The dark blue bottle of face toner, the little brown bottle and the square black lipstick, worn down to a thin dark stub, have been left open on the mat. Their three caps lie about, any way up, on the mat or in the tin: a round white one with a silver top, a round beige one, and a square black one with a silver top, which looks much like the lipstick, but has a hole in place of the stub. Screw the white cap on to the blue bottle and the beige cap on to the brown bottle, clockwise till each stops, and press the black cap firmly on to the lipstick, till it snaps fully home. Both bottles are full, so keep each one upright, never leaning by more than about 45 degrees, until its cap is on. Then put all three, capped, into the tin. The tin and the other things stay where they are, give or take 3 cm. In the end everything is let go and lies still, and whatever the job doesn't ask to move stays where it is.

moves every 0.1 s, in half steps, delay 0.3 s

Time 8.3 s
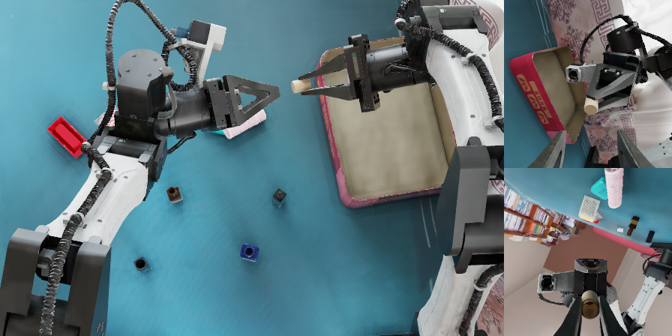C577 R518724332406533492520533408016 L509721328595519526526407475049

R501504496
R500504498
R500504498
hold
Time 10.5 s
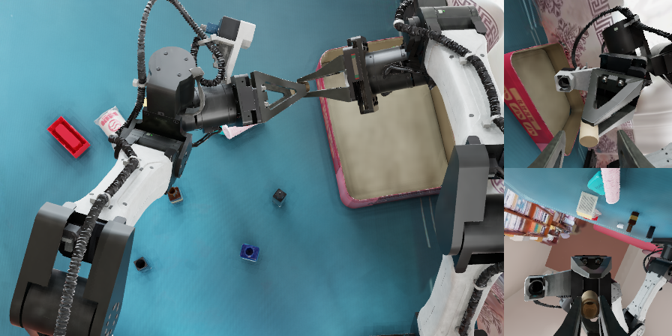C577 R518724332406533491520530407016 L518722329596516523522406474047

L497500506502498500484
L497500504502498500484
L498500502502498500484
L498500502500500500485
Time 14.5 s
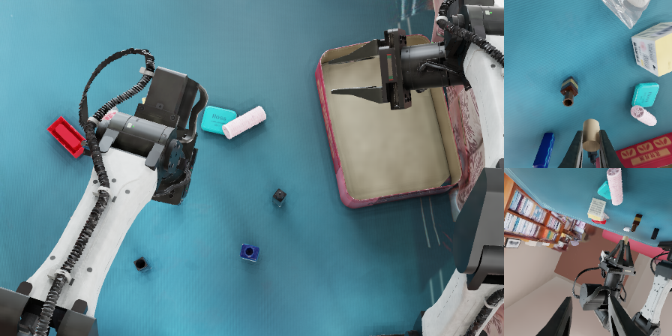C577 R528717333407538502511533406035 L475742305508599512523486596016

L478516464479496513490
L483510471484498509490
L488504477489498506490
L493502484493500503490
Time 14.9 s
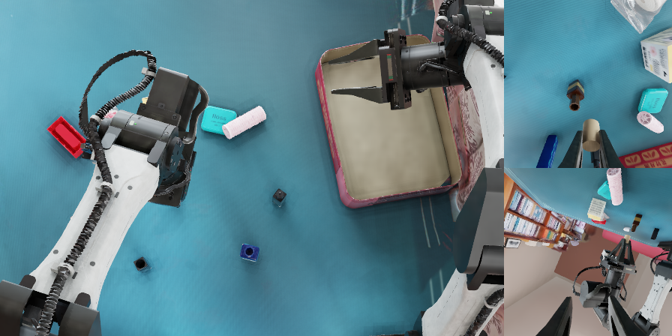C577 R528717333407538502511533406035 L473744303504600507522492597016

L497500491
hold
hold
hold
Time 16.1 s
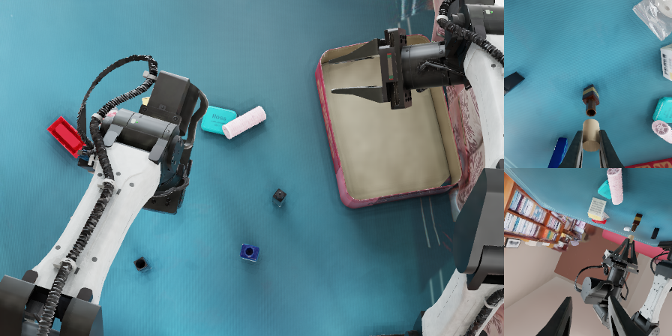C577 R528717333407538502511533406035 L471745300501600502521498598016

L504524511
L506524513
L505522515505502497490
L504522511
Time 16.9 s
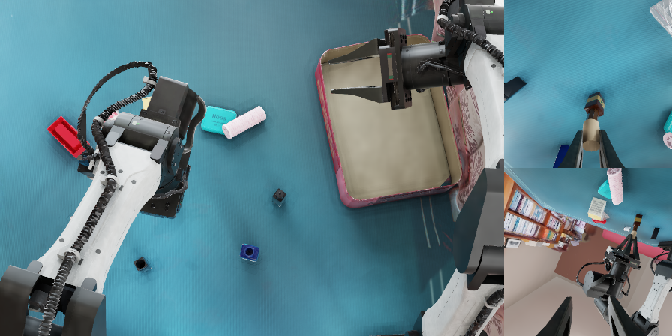C577 R528717333407538502511533406035 L470749299500600499520501598016

L508506514507502497490
L506504511507502497490
L505504507
L503502505
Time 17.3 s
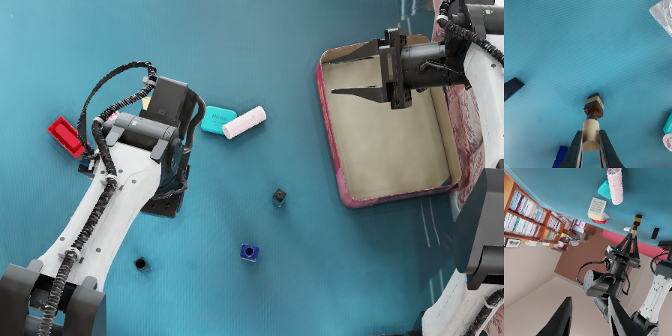C577 R528717333407538502511533406035 L470750300500600500520500598016

L504498503
hold
hold
hold
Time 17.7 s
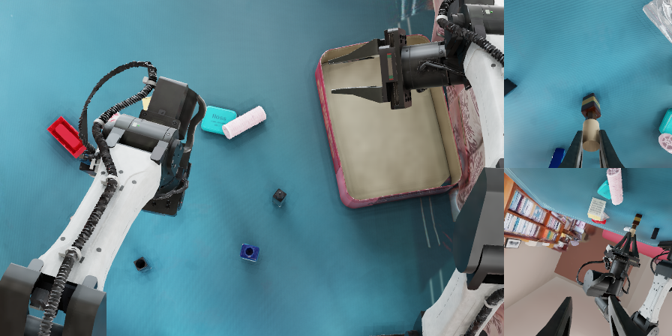C577 R528717333407538502511532406035 L471750300501600502520498598016

L502508500
L502516502
L500526498498504500490
L499532492496508501490
L499526492494544501490
L501518494494578499490
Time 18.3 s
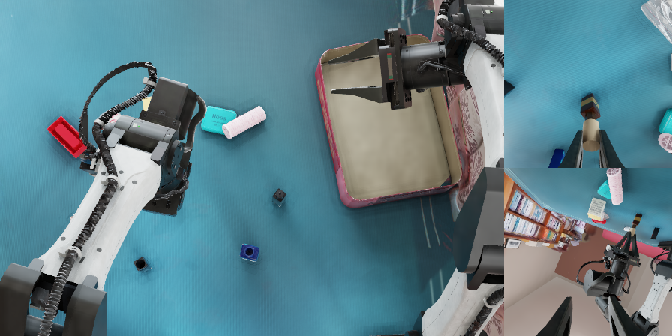C577 R528717333407538502511532406035 L471752300501600502522498598016

L501516496494618499490
L501516496494644499490
L503516496494660499490
L503516496494670499490
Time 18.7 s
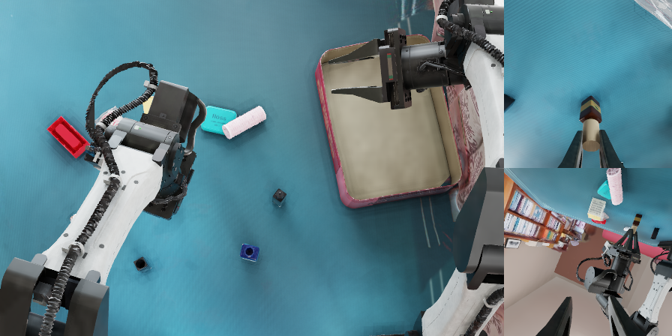C577 R528717333407538502511532406035 L471753300502600501555498583016

L505516497494674499490
L505516495494676499490
L505516495494676501490
L505512495496676499490
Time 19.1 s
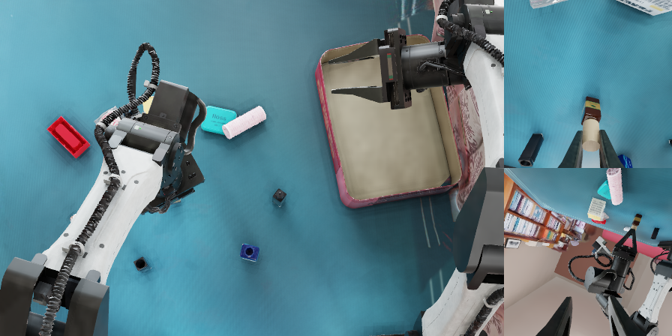C577 R528717333407538502511532406035 L471753300502600499598498519016

L505510495496676499490
L505510493496678499490
L506510491496678499490
L506510491496680499490
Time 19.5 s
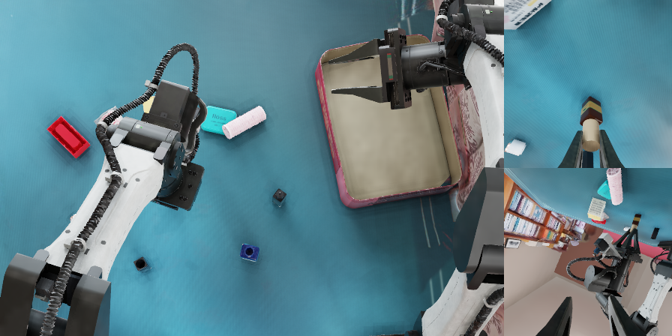C577 R528717333407538502511532406035 L471754299501600497581498441016

L506510489494678499490
L504510487494678499490
L504510487494660499490
L504510487494644499490
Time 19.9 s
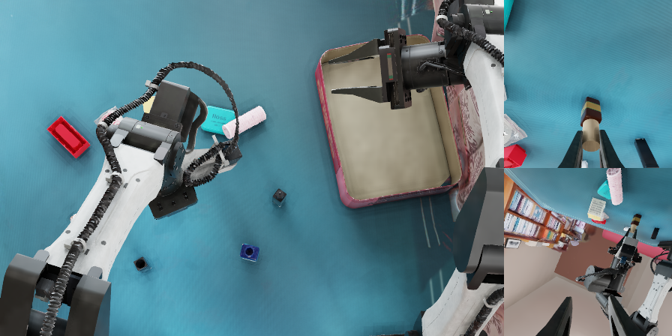C577 R528717333407538502511532406035 L470754300499600498520498402016

L505510485494610499490
L503510484494584499490
L504502489496552499490
L507494493498532498490
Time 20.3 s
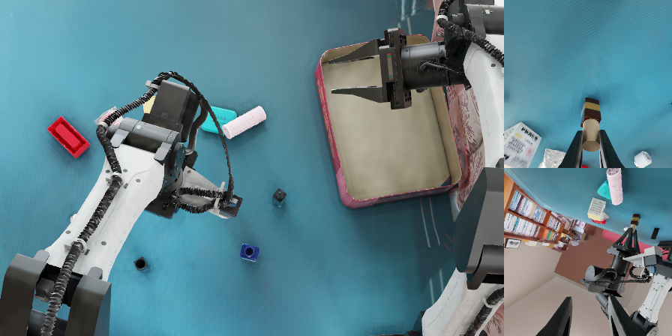C577 R528717333407538502511532406035 L470754300497600499448498415016

L507486493498516498490
L507478493498510498490
L505480493498506498490
L507480493
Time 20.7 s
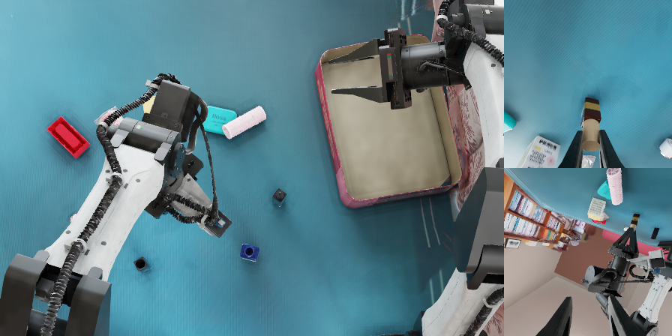C577 R528717333407538502511532406035 L470754300497600500435498424016

L507480493
L505480493
L505480493
L507480493
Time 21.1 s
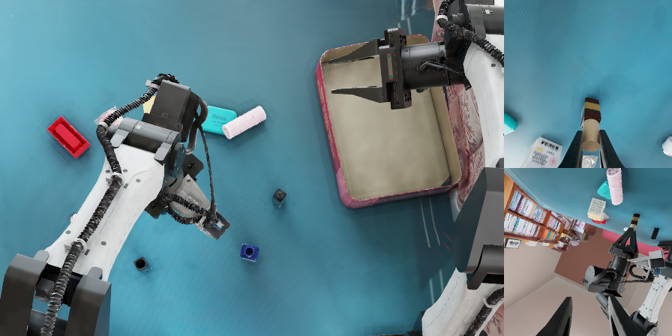C577 R528717333407538502511532406035 L470754300497600500434498425016

L507480495
L507482497
L505488497
L505494497
L503498496
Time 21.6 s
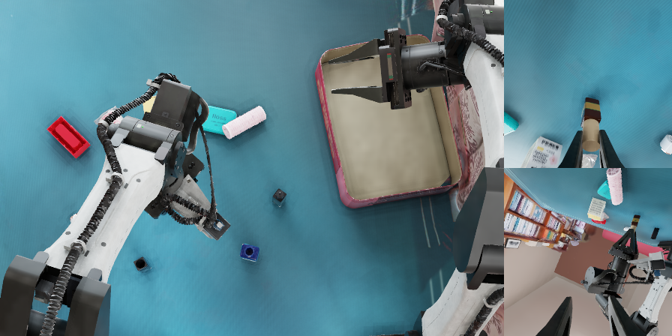C577 R528717333407538502511532406035 L470752300497600499433497426016

L502500500
hold
hold
hold
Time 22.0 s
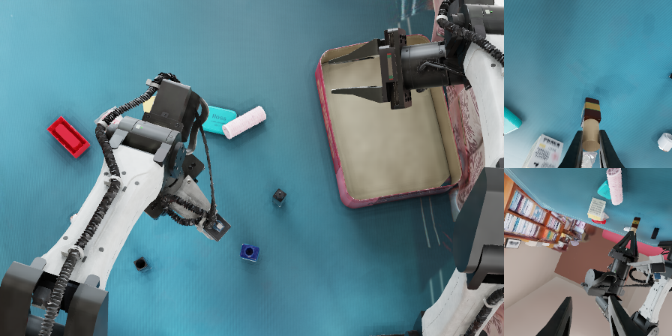C577 R528717333407538502511532406035 L471751299498600499433498426016

R495502517541492497515 L500488502
R488502532580484494515 L500476502
R473500528622474489508 L504458509501462496490
R457494513647466486500 L510446512497426491490
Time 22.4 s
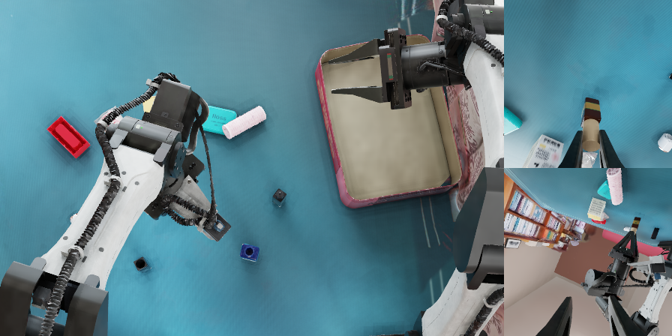C577 R528717333407538502512534407041 L471751299498600499433498426016

R440476495670458484500 L513450517492384486490
R432460494684454482500 L515460517487356483490
R434462494690452483500 L514472515479336480490
R436468495692454482500 L511478516473324479490
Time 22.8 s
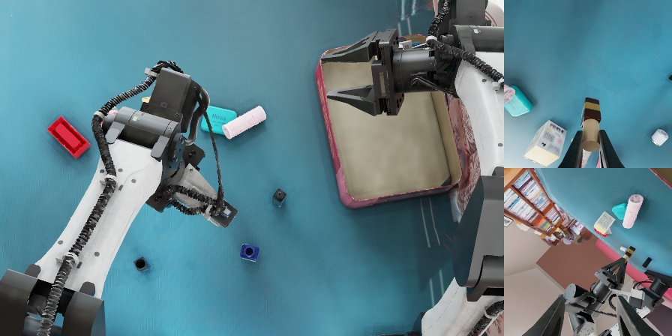C577 R524721334408539509524573436049 L473743303502600501452502412016

R436472493694454482500 L511484518467318478490
R437470489696454484500 L515488521463318477490
R437466489698454485500 L516490523457318478490
R437464487697456487500 L515488527455320478490
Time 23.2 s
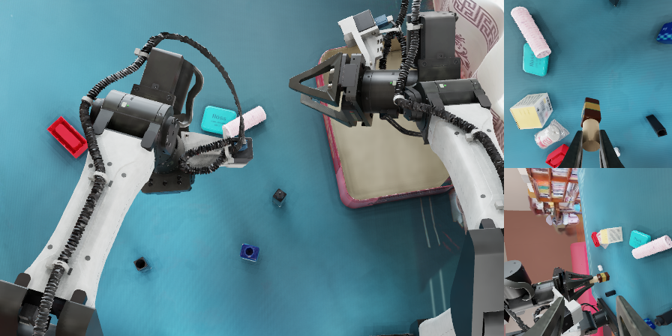C577 R512722328407535515537590521049 L477734306515599502536496407016

R438468483687458489500 L513486531451322477490
R440470481674460491500 L511486530450324475490
R444472484647468496500 L511486530445328476490
R446480486620474497500 L511486530441330475490
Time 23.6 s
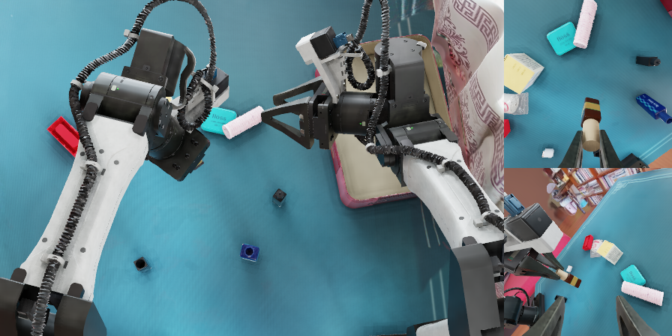C577 R504724323406529516529553579049 L480730309525597502587479455016

R454486494583484501500 L512484533438332475490
R464492500557490500500 L510484534436332474490
R479492504538496501500 L508486534434340474490
R487488504530500503500 L506486534432346473490
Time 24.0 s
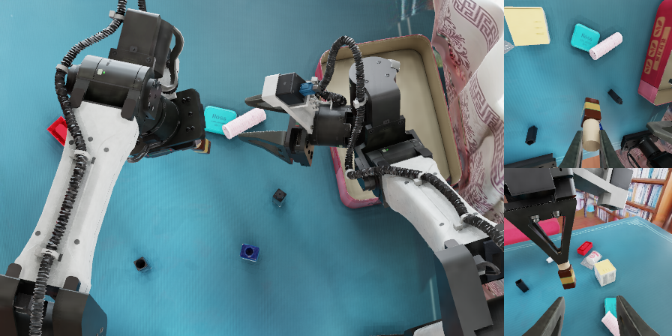C577 R495723319404523513514502599049 L482723314536593504583465544016

R491484504524502504500 L505492529437368477490
R491484503522502504500 L501498527443388480490
R492486501520500504500 L500504522452410483490
R492488499518500503500 L498508522458424486490
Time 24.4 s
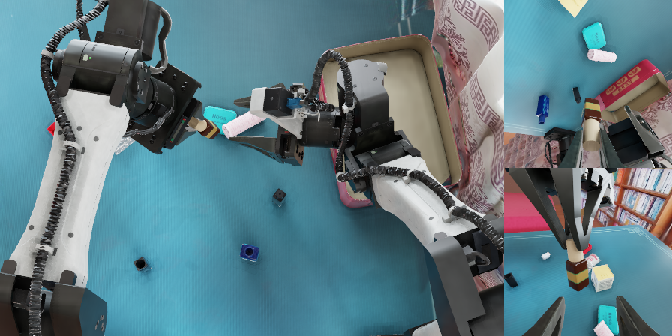C577 R494724320403522513512495599049 L483717318544590508537474589016

R494490499516500503500 L496516520469448490490
R496490499512502502500 L495520517479466494490
R498490502510502502500 L493524515484480497490
R500490502508500501500 L493524515488486498490
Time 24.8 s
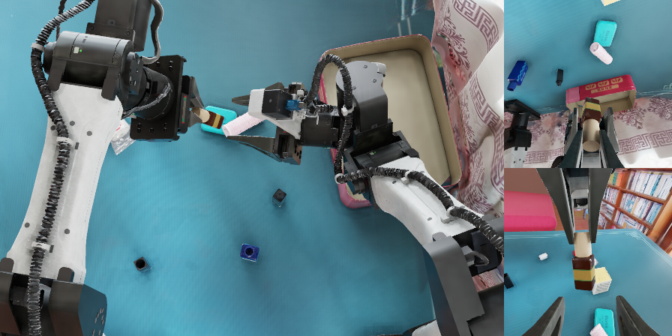C577 R493723320403522514512492599049 L484714319547588509501489599016

R500490502 L493524517490488498490
R500492500 L493524517492490499490
R500494500 L493522515494492501490
R500494500 L496512511
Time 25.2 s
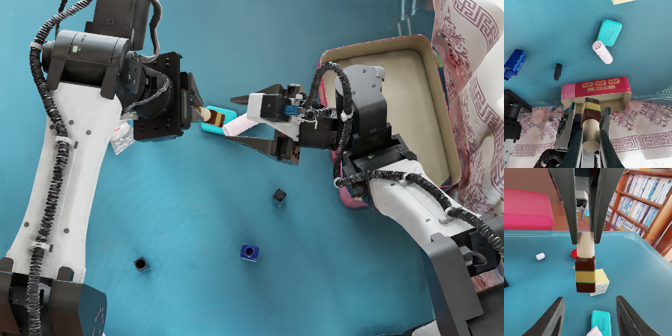C577 R493723320403521515513487598049 L484715319548587508494494600016

R500494500 L501504508
R500494500 L501500508
R500494500 L501500508
R500494500 L501500508
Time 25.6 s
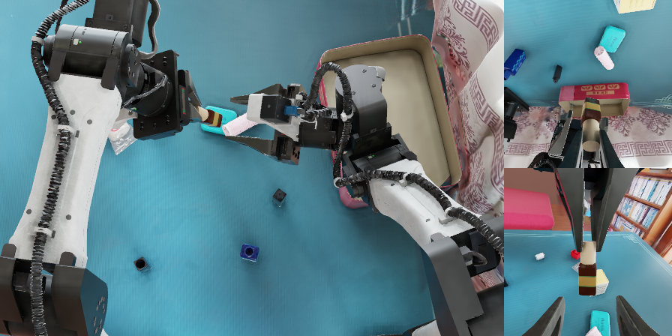C577 R493723320403521515513487598049 L483717320548588506491498600016

R500494500 L499500506
R500494500 L499500506
R500494500
R500494500
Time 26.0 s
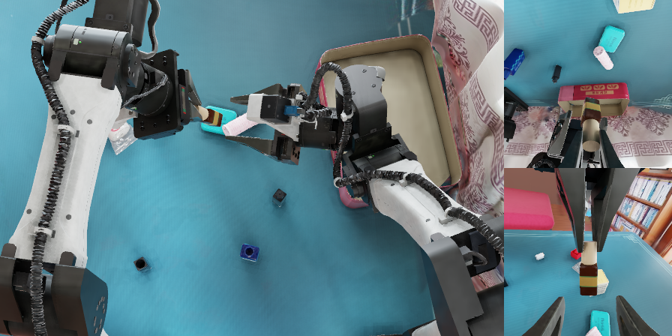C577 R493723320403521515513487598049 L484717321548588507491497600016

R500494500
R500496500
hold
hold
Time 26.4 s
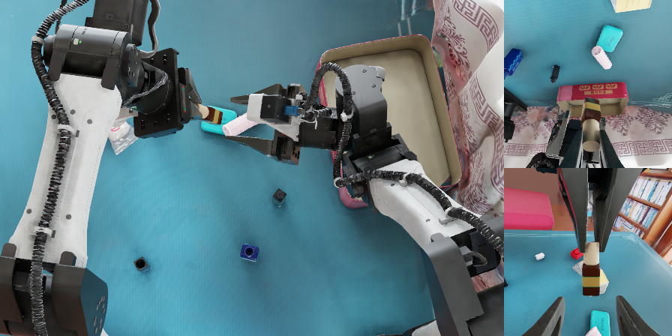C577 R493722320403520515513487598049 L484717321548587507491496600016

hold
R491498506500504500500
R482498511502508500500
R471502513502510500500
R465504514504510501500
R468506519504512501500
R472510521502512500500
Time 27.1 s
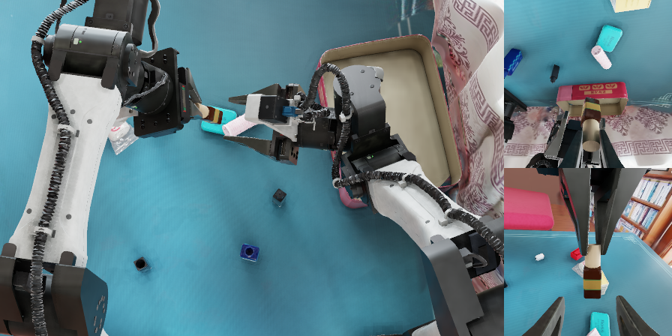C577 R490722319403520516513486598049 L484717321548587508491496600016

R478516522500512500500
R478522520498510500500
R485522518498508500500
R489518516498508502500
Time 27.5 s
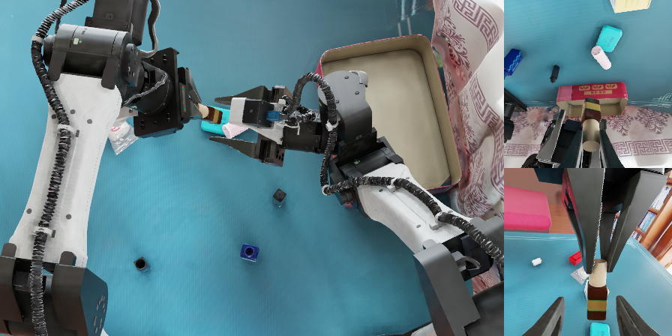C577 R487721319404520518514483598049 L483717321548588508491496600016

R493516517498508502500
R495516515498506502500
R495518515496506499492
R494520513496506499492
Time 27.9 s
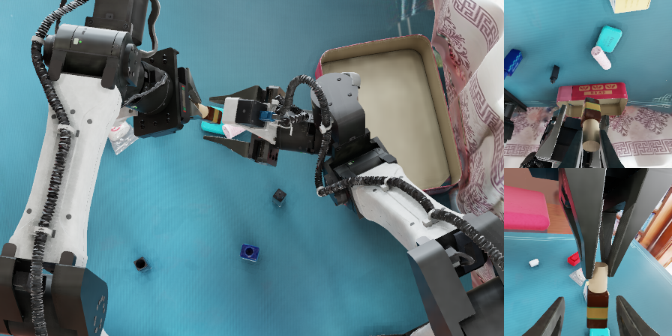C577 R485721320404519519516483597049 L483717321548588508491496600016

R496516511496504499484
R497506508498504500484
R499500504500502500484
R500496502502500500484
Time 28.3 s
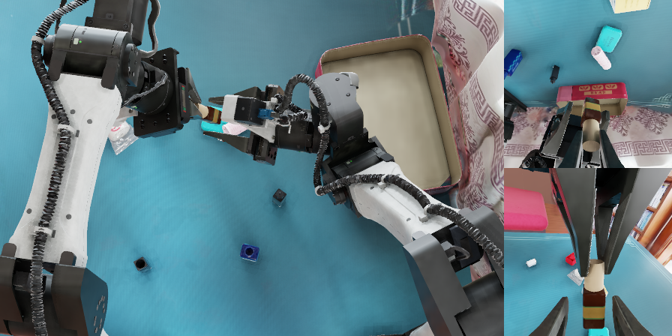C577 R485724321404520520517485597037 L483717321548588508491496600016

R500498500502500500485
R500498500502500500488
R500498500500500500488
R500498500500500500492
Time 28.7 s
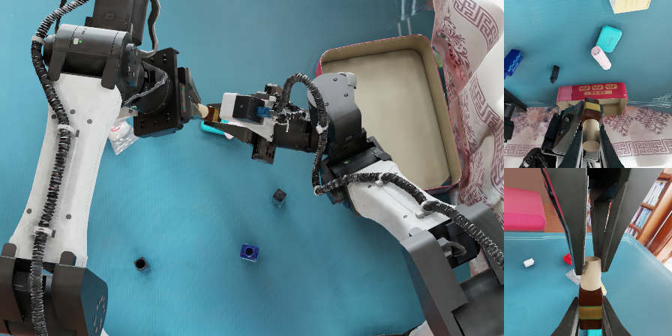C577 R485724322404520521518485597019 L483717321548588508491496600016

R500500500500500500492
R500500498500500500492 L500502498518536501490
R500498498 L500502498536570504490
R500498498 L500502498552602505490
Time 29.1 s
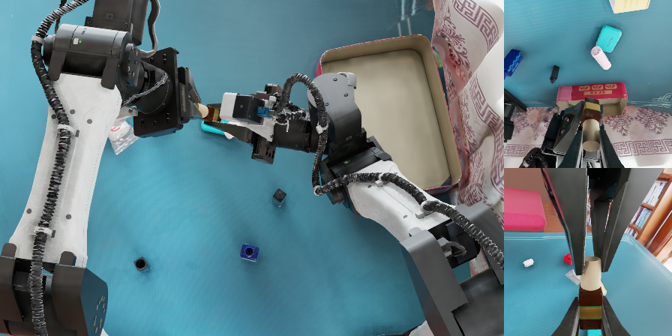C577 R485724322404520521518485597018 L483717321548588508493495600016

R500500498 L502502498562622507490
L502502498564626507490
R501500496 L503500496565628510490
R499500492498494502490 L503500494557616508490
